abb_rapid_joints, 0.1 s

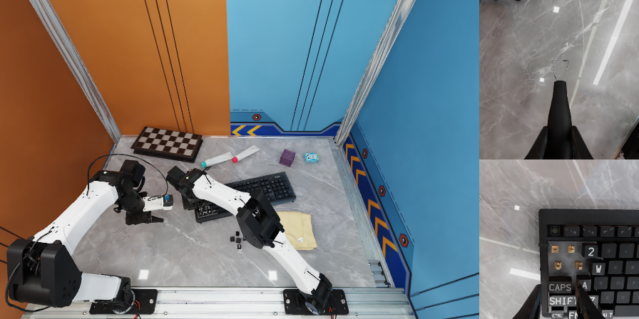R joints 54 141 127 -63 11 37, 337 104 47, 28 5 -96, 26 -97 3, 35. L joints -7 78 63 -69 6 69, 236 257 126, 4 -11 -99, -97 -23 -1, 23. Camera -124 -59 885, 64 0 -77, 0 -100 0
T_ROB_R: MoveAbsJ [54.0,140.8,127.2,-63.1,11.4,37.2], vmax, fine, tool0;
T_ROB_R: g_MoveTo 35.3;
T_ROB_L: MoveAbsJ [-7.0,78.4,63.4,-69.1,6.4,68.7], vmax, fine, tool0;
T_ROB_L: g_MoveTo 23.3;

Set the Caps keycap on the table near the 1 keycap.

T_ROB_R: MoveAbsJ [54.0,139.8,126.4,-62.5,11.5,37.5], vmax, fine, tool0;
T_ROB_R: g_MoveTo 36.1;
T_ROB_L: MoveAbsJ [-7.0,78.4,63.4,-69.0,6.4,68.6], vmax, fine, tool0;
T_ROB_L: g_MoveTo 0.0;
